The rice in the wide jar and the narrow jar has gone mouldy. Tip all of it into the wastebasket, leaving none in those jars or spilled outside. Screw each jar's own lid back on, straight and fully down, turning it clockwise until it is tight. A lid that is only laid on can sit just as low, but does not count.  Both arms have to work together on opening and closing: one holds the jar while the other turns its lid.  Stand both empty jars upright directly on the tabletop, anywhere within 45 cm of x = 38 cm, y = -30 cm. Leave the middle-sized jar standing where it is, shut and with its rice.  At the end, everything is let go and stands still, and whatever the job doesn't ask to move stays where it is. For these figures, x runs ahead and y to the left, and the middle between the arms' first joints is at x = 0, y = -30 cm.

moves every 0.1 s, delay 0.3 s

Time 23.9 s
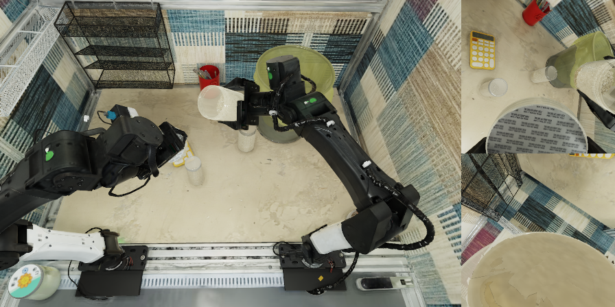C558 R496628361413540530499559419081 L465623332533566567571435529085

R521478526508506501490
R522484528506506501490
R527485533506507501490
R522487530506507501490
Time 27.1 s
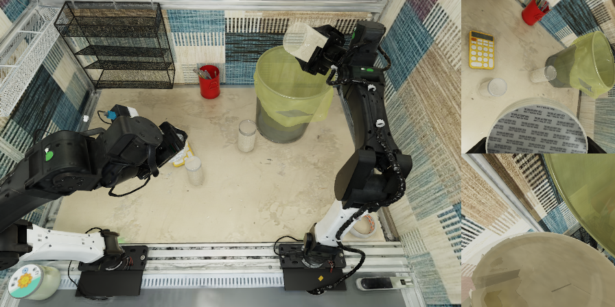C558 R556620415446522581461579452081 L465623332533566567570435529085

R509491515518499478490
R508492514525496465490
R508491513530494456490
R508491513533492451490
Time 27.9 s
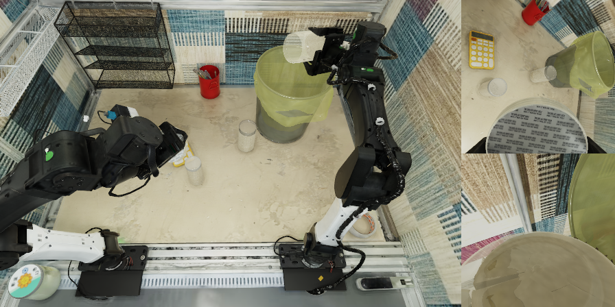C558 R559622417447524581507597476081 L465623332533566567570435529085

R507491513532493452490
R507493513529494457490
R507494512526495461490
R507494512520497472490
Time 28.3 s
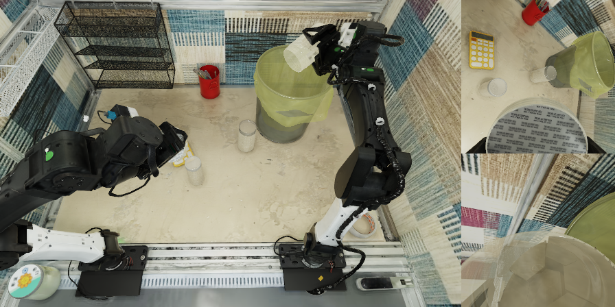C558 R561621418448525582546589502081 L465623332533566567570435529085

R507496512513499482490
R506496512508501490490
R506497511506502495490
R506499511504502497490
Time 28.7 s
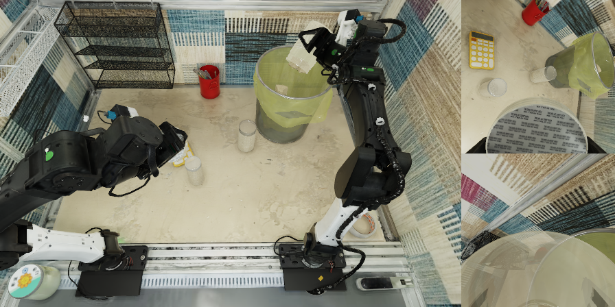C558 R562619420450525583572565524081 L465623332533566567570435529085

R507501511503502498490
R506502511502502499490
R505503508
R503502504
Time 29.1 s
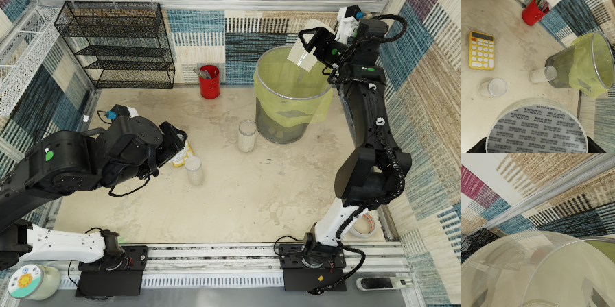C558 R563617421450523584574561527081 L465623332533566567570435529085

R501498501
R501497500
hold
hold
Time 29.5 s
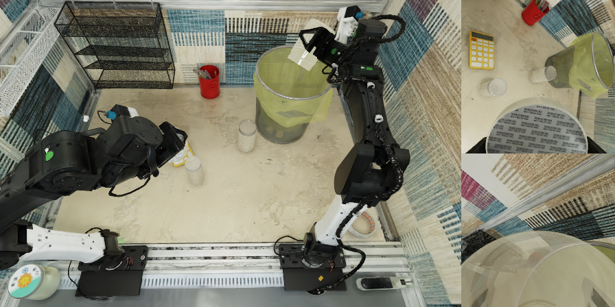C558 R564619423451523584575561527081 L465623332533566567570435529085

hold
hold
hold
R488498490495498505490
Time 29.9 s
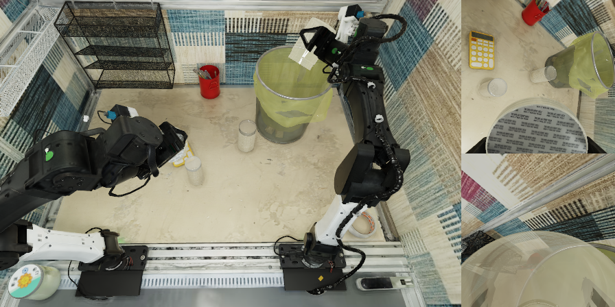C558 R564618423452523585575560527081 L465623332533566567570435529085

R476497480490496510490
R474496477489496511490
R467494468487494513490
R463491462487493514490
R467494464487493513490
R465500463484493513490
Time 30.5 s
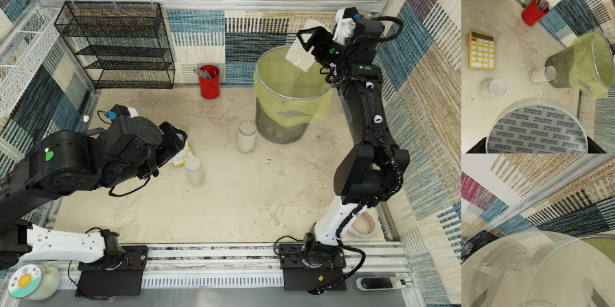C558 R559619420449525582570568523081 L465623332533566567570435529085

R463507463482493514490
R467511467482493513490
R465511464481493513490
R465508463480493513490
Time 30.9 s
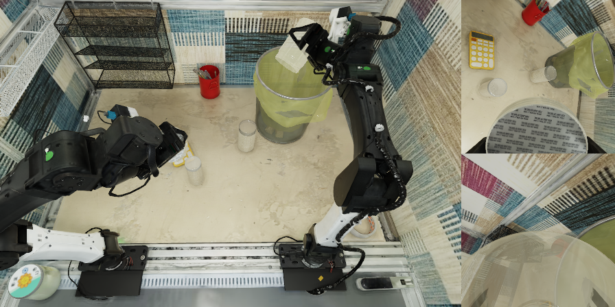C558 R550615411442525577560578520081 L465623332533566567570435529085

R468509465482494512490
R466509462481493512490
R466511461480494512490
R469511464481494511490
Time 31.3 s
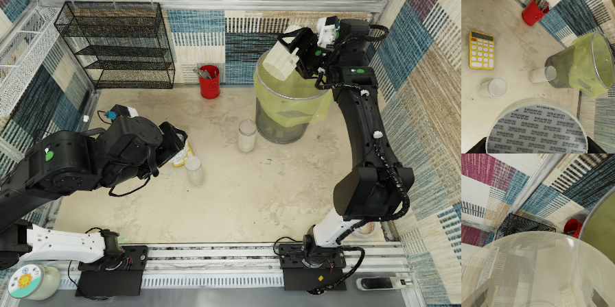C558 R539616403435529570550586511081 L465623332533566567570435529085

R467513462480494511490
R467513462479494511490
R470513464481495509490
R469514463480495509490
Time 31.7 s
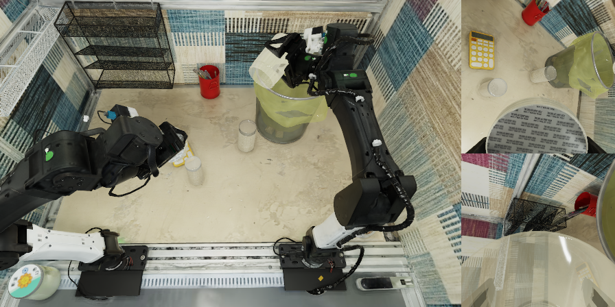C558 R530617395428531563540592500081 L465623332533566567570435529085

R469516462479495509490
R473516465480496508490
R472518465479496507490
R472519464478497507490
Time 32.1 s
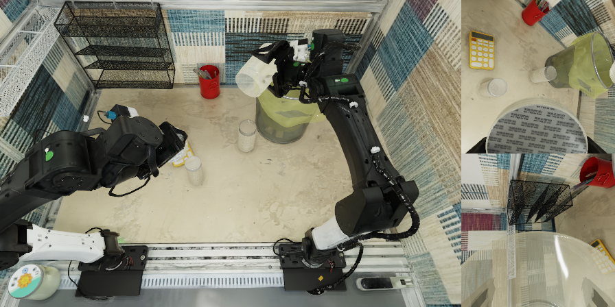C558 R519619386422533553532594488081 L465623332533566567570435529085

R474518466479497506490
R474520465479497505490
R475521466478498505490
R477521468480498504490
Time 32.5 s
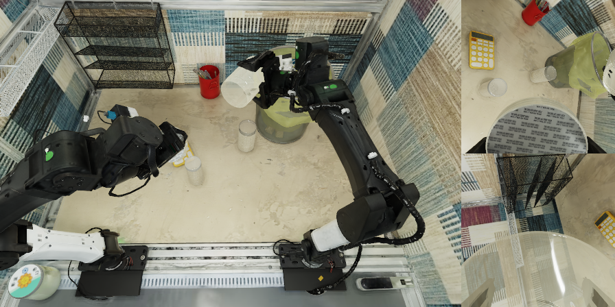C558 R509623377417536543526593473081 L465623332533566567570435529085

R476523467479498504490
R476524467478499503490
R478522469480499503490
R478523469480499503490
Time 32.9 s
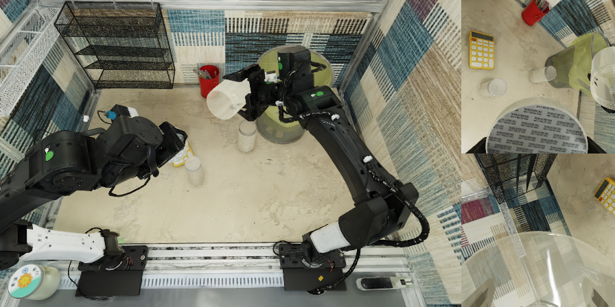C558 R501627369415538535523589459081 L465623332533566567570435529085

R478525470480499503490
R479522472482499502490
R478523472481499502490
R479524474482499501490
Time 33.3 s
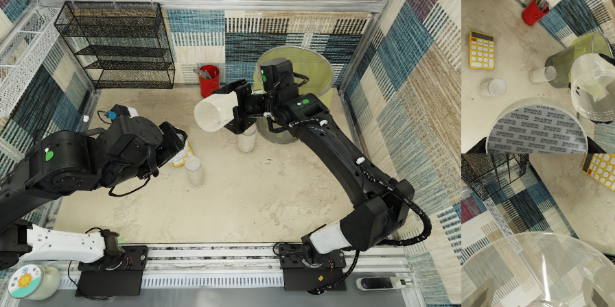C558 R492634360413542524521578441081 L465623332533566567570435529085

R480528475481499501490
R487524482485499500490
R489523486487500499490
R490523487488499499490
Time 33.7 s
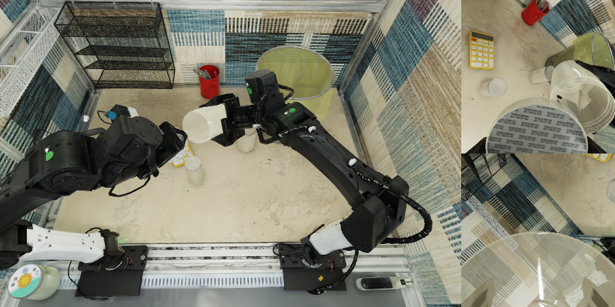C558 R484639351411543515521568430081 L465623332533566567570435529085

R489525485488499498490
R491525486489499498490
R493523487490499498490
R494520488491499498490
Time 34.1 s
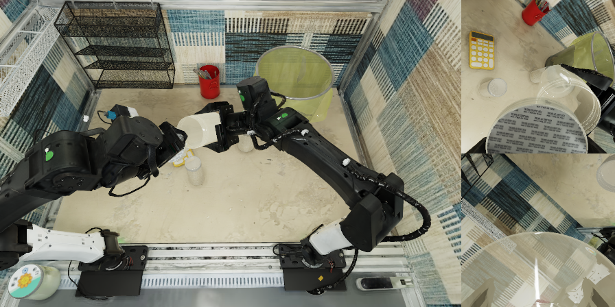C558 R482642349411543512520563425081 L465623332533566567570435529085

R494519489492498498490
R494520489492498498490
R494521488492498498490
R495519488492498498490
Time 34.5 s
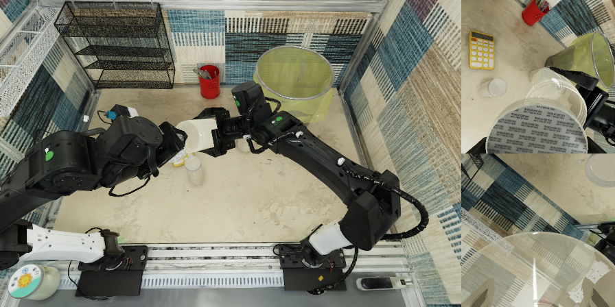C558 R479645347411544509520558421081 L465623332533566567570435529085

R497516489494498498490
R498514490495498498490
R499513491495498498490
R499514490495498498490
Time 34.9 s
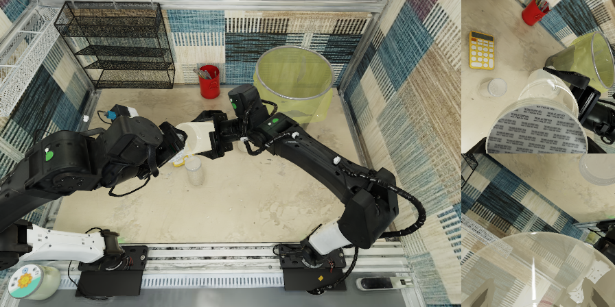C558 R478647346411545508520555419081 L465623332533566567570435529085

R499514491495498498490
R500512492496498498490
R500506494498498499490
R500503496
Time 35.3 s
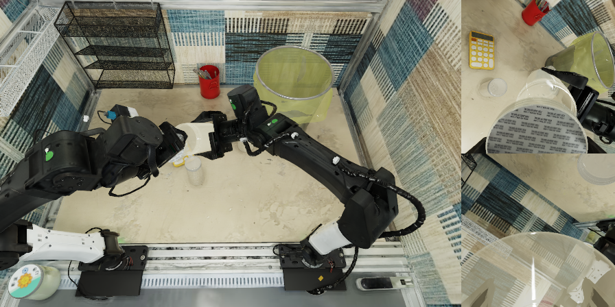C558 R478648345411545507521553418081 L465623332533566567570435529085

R500502497
R501501498
hold
hold
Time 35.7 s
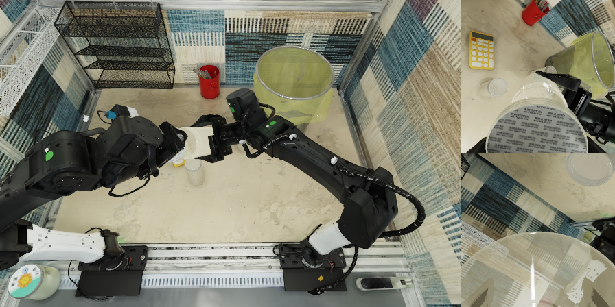C558 R478650344411546505522552417081 L465623332533566567570435529085

hold
hold
L506509507
L510516512
L512517512
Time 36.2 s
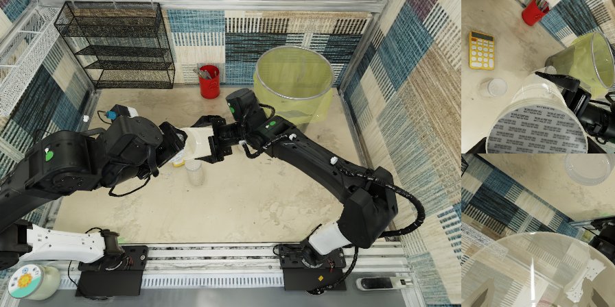C558 R478650344411546504522551417081 L465623332533566567570435529085

L513512511
L514507510501502497490
L514509511
L513510510
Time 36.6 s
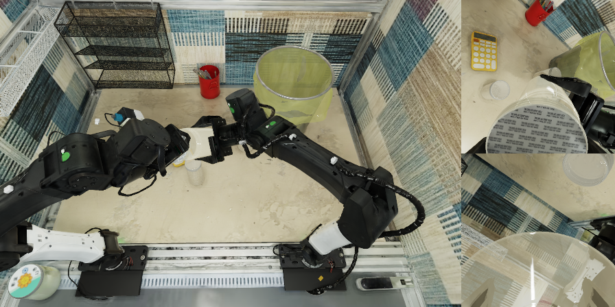C558 R478650344411546504523551417081 L467628334531567568571437530085

L512507507
L511505506501504501490
R499497501 L509507507502506504490
R499497500 L507508506505511509490
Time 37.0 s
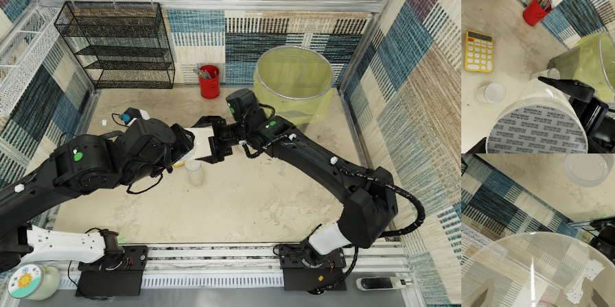C558 R478650344412547504523551417081 L469630337533566568571435529085

R499497500 L506507506508515512490
R499497499 L504503505510518514490
R499497500 L502500503511520515490
R499497499 L501498501512522516490
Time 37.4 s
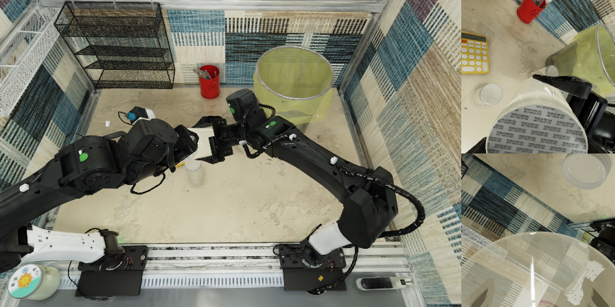C558 R478651344412547505523551417081 L471632338534565568576439520085

R499497500 L501498501513522516490
R499497500 L501498502513522516490
R499497500 L501499502513522517490
L502499502513522518490
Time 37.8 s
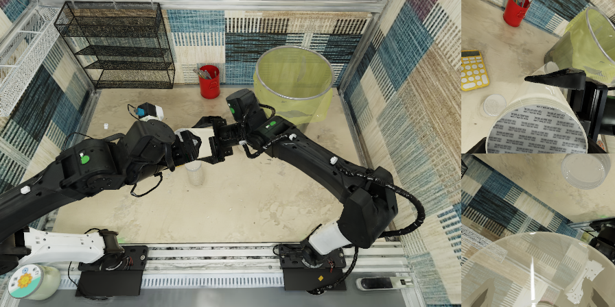C558 R478651344412547505523551417081 L472632339538563568587450498085

L502499502513522517490
L502499502513522517490
L502499502514522517490
L502499501514522517490
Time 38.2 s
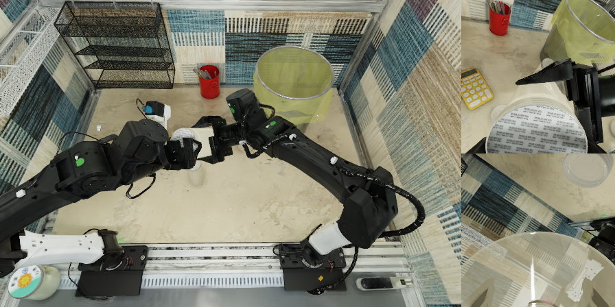C558 R478650344412546504523551417081 L472631339542562567590463478085

L502499501514523517490
L502499501514523517490
L502499501514523517490
L502499501514523517490
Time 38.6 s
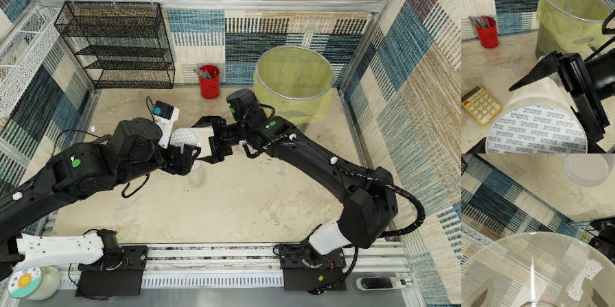C558 R478650344411546504523552417081 L473630339546560565588481456085

L502499500514523517490
L502499500514523517490
L502499500514523517490
L501499500514523517490
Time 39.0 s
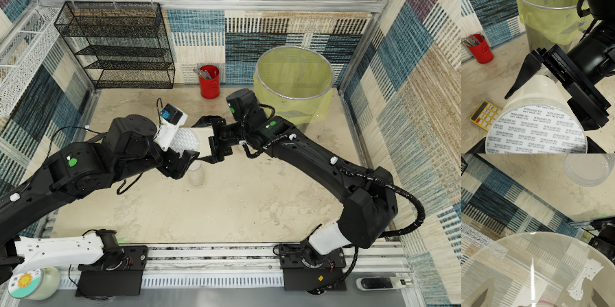C558 R478650344411546504523551417082 L473630339550560563578501437085

L501499499514523518490
L500497498510518513490
L499495496507512509490
L499495496504508506490
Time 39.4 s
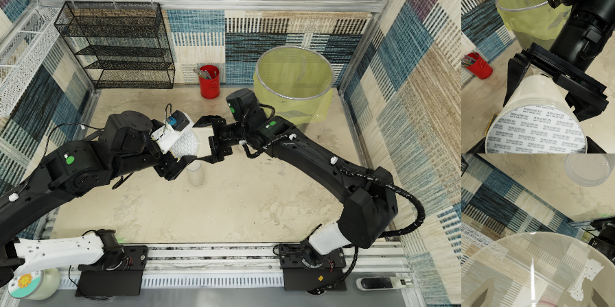C558 R478650344411546505523552417081 L474629339553560559560522423085

R500502499 L499496496503507505490
R501503499 L500497496503507505490
R501503499 L500497496503507505490
R501504498 L500497496503507505490
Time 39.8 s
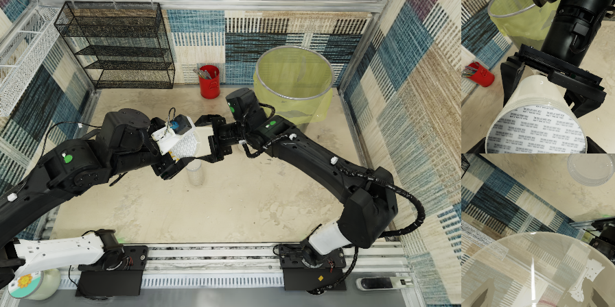C558 R478649344411546505522553418081 L474628339554560559555527421085

R501503498 L500497496503507505490
R502504498 L500498496503506504490
R502505498 L500499496502506504490
R503506497497500498490 L500500496502505504490
R503506497497500498490 L500500496502505503490
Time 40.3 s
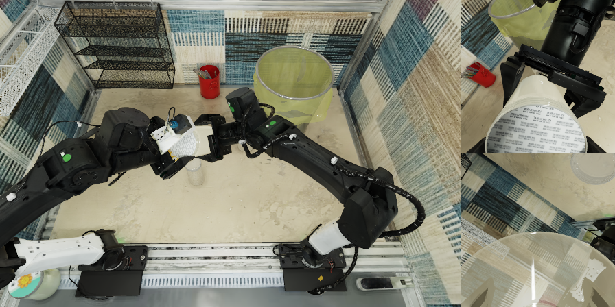C558 R477649344411545506521553418081 L474628339554560559555528421085

R503507497497499498490 L500501496502505503490
R503508496497499498490 L500502496501504503490
R502507495497499498490 L499502496501504503490
R501507495497498498490 L499502496501503503490
